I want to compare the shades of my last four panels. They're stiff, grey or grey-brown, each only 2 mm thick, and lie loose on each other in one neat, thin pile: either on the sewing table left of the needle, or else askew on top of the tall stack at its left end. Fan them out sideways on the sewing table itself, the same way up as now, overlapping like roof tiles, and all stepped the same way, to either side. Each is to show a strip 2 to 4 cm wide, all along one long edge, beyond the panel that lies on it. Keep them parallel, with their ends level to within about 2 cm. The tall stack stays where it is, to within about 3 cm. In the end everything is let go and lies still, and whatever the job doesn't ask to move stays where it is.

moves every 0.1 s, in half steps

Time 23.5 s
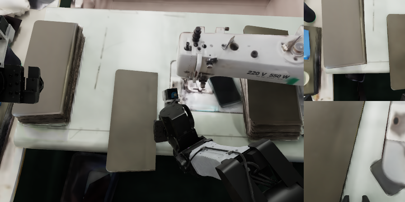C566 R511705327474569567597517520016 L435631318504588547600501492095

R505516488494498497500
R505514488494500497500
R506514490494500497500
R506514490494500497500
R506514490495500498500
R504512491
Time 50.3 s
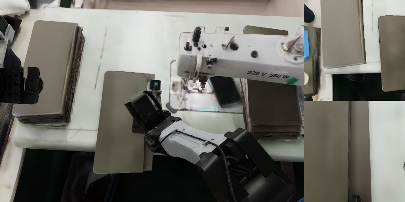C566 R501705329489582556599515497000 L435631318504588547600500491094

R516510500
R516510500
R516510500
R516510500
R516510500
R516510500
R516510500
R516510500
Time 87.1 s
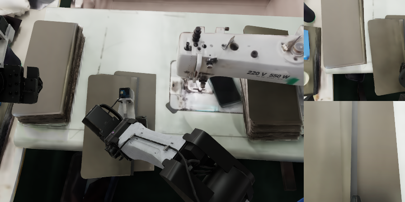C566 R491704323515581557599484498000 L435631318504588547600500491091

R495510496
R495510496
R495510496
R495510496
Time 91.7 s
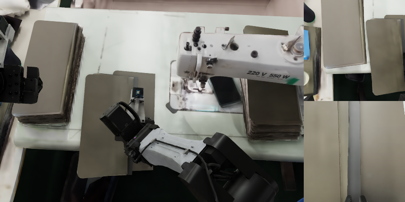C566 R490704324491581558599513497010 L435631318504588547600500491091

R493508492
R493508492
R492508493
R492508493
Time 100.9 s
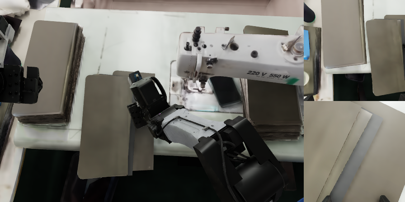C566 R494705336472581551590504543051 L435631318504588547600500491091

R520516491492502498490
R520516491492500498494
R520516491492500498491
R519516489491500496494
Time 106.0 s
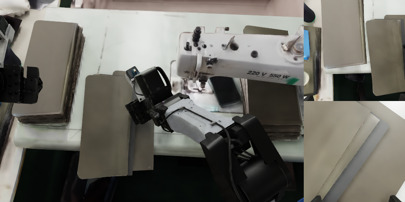C566 R495702337468584543583503556074 L435631318504588547600500491091

R499486503
R500488500
R500492500
hold
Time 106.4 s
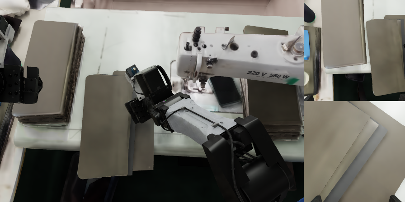C566 R494700337467583545583503556074 L435631318504588547600500491091

hold
R502504499
R502504499
R502504499
R502504499
R502504499
hold
R502504499
R502504499
R502504499
R499510498
R495516498
R495520498
R495524498
R497526499
R497530499
R498534496
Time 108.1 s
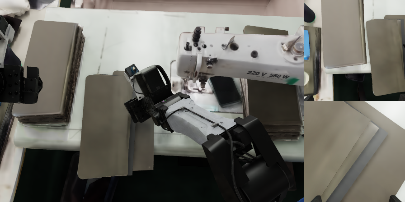C566 R494700338467583545583502556074 L435631318504588547600500491091

R500536496
R502538495
R501540493
R502542492
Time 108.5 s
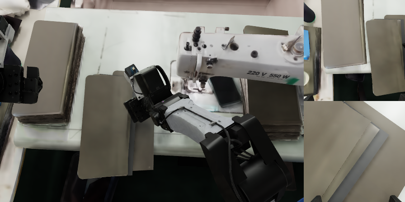C566 R493701338466582546583502556074 L435631318504588547600500491091

R503544489
R503544489
R503544489
R503540489
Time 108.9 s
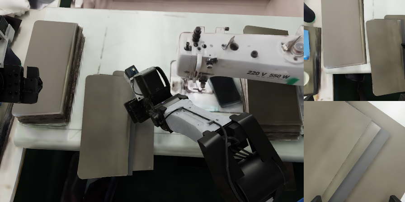C566 R493702339466582546583502556074 L435631318504588547600500491091

R503538489
R503534489
R503534489
R505534488
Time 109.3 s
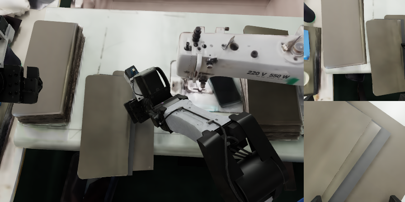C566 R493703339466582546583502556074 L435631318504588547600500491091

R505534488
R505530488
R504520491
R506520490495502496500
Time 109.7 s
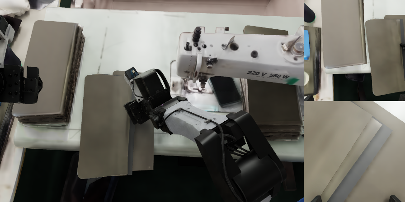C566 R493704339465581547582503557074 L435631318504588547600500491091

R508520489494502494500
R509520488493502495500
R508520486493500495500
R508518486493500495500
R511520487493500495500
R512520489491500496500
R513520491492500498493
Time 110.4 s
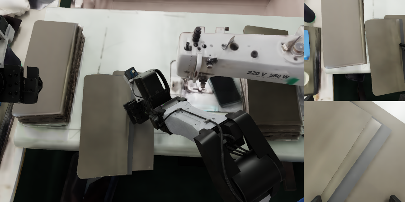C566 R492704339465581547582503557073 L435631318504588547600500491091

R516520491491500496493
R519520494491502496491
R522520495493502495495
R524520494493502495492
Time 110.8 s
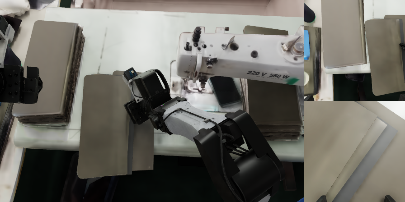C566 R491704338462581545581505558063 L435631318504588547600500491091

R528520496493502495494
R530520500492504493492
R532520501492504493495
R531520499493504492500
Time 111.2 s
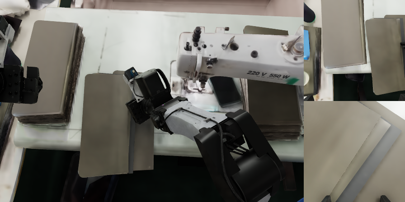C566 R491704339461580545581507558054 L435631318504588547600500491091

R530520497492504490500
R529520495492504490500
R529520495492504490500
R529520495492504490500
R526518497493504492500
R522518495493502492500
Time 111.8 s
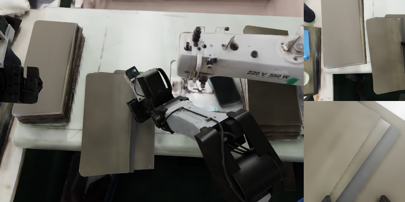C566 R492704339461580545581507558054 L435631318504588547600500491091

R522518495493502492500
R522518495493502492500
R522518495493502492500
R522518495493502492500
R521518493493502492500
R521518493493502492500
R523518496493502492500
R526518497493502492495
R527518499492502493490
R529518498492502493492
R529518498492502493492
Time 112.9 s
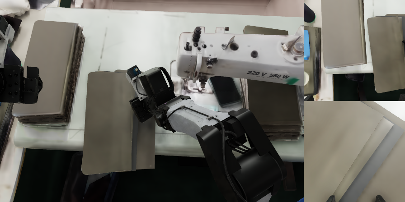C566 R493704340460580545581508558044 L435631318504588547600500491091

R529518498492502493495
R529518498491502496492
R530518500491502496494
R530518500489502497491
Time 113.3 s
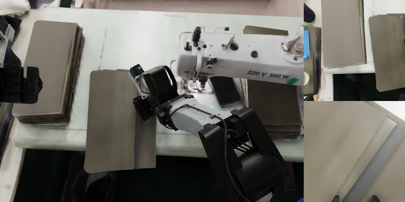C566 R494704341458580544581511558034 L435631318504588547600500491091

R529518498489502497494
R526518497490502494494
R522518495492502493500
R519518494492502493500
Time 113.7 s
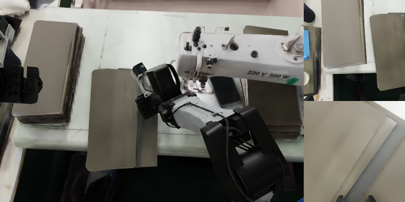C566 R495704341457579543581512558028 L435631318504588547600500491091

R519518492492502493500
R519518492492502493500
R519518492492502493500
R519518492492502493500
R519518492492502493500
R519518492492502493500
R519518492492502493500
R519518492492502493500
R519518492492502493500
R519518492492502493500
R519518492492502493500
R519518492492502493500
R513514495492502493500
R507508496492502493500
R506502499492502493500
R504496500492502493500
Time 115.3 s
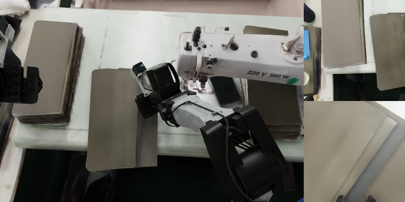C566 R495704342458580542581513557028 L435631318504588547600500491091

R506484499494502494500
R506472499497502495500
R505458497
R504442500
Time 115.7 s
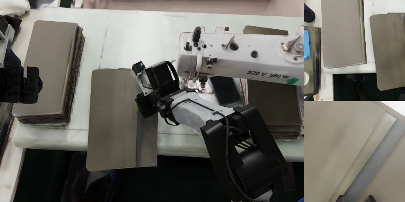C566 R496704341460583539582512556028 L435631318504588547600500491091

R502430499
R498420501
R492420502507506505500
R488418507513512507500
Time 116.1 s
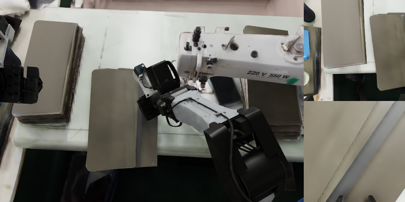C566 R499704337465587534583512554028 L435631318504588547600500491091

R481418503516522512492
R479420495516530512492
R481426490515536515490
R483426493517540514494
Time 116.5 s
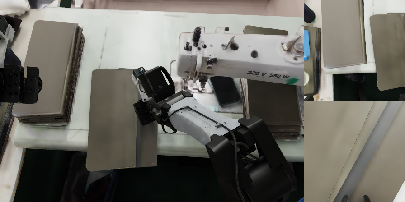C566 R497702332470588537589512544016 L435631318504588547600500491091

R485428497518542515493
R486428499519544517500
R486430499519544517500
R486432499521544518500
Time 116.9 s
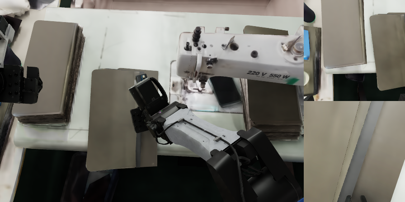C566 R497701326477588541595511528011 L435631318504588547600500491091

R485436497521544518500
R487440493521544518500
R488442495519546519490
R487446498520544521490
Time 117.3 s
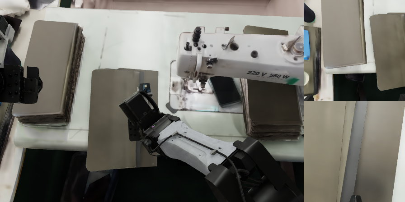C566 R497701321485588546599511511001 L435631318504588547600500491091

R489444508521536518500
R490452515520528516500
R486454521520522516500
R486456521520516516500
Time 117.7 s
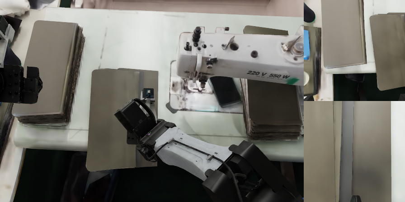C566 R497702318490587549599512500000 L435631318504588547600500491091

R485462522518512515500
R481464524518508515500
R480464527517506514500
R479468525517504514500
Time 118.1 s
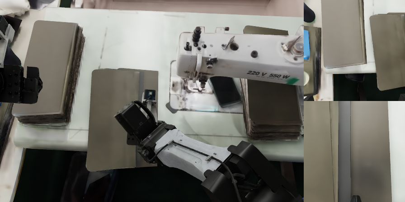C566 R497703319489586550599514497000 L435631318504588547600500491091

R481474524516504512500
R483474523515504510500
R483472523515504510500
R483466523515504510500
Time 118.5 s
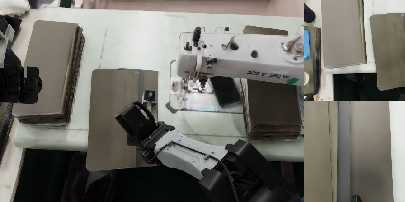C566 R497704319489586550599514497000 L435631318504588547600500491091

R482464521515504510500
R482464521515504510500
R482464521515502510500
R485466519512502509500
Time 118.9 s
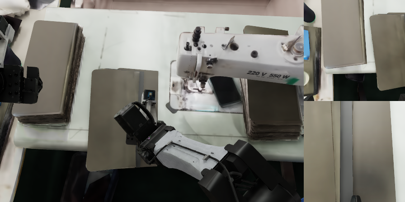C566 R497703320489584553599515497000 L435631318504588547600500491091

R488470516511502508500
R491474512508502507500
R493476508506500506500
R494482506
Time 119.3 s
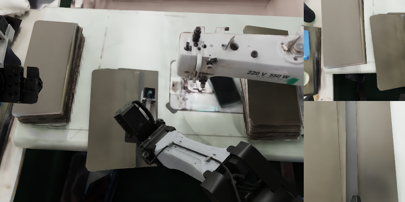C566 R496701321487582556598518496000 L435631318504588547600500491091

R496490502
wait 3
R496506500
R491510500
R491516500
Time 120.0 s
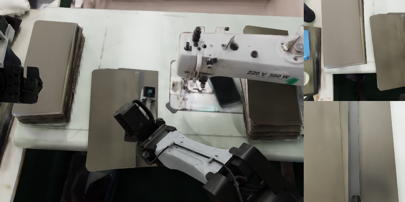C566 R495700321486581556598519497000 L435631318504588547600500491091

R494520501
R495526498
R498532496
R500536496495500496500
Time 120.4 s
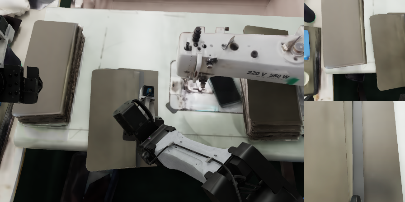C566 R494699322485580558598521497000 L435631318504588547600500491091

R501538493494500494500
R502540492494500494500
R504538491495500496500
R505538493495500496500
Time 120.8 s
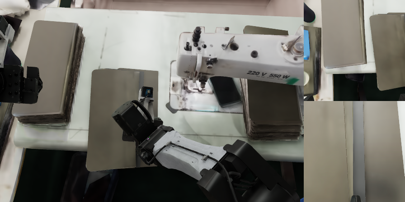C566 R494701323485580558598521497000 L435631318504588547600500491091

R507540492495500496500
R509540491494500494500
R511540487493500492500
R511536487493500492500
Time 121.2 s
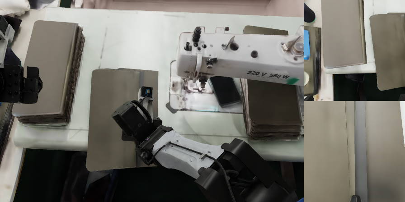C566 R493702323484580558598521498000 L435631318504588547600500491091

R511534487493500492500
R511534487493500492500
R511534487493500492500
R511530487494500494500
R509520491
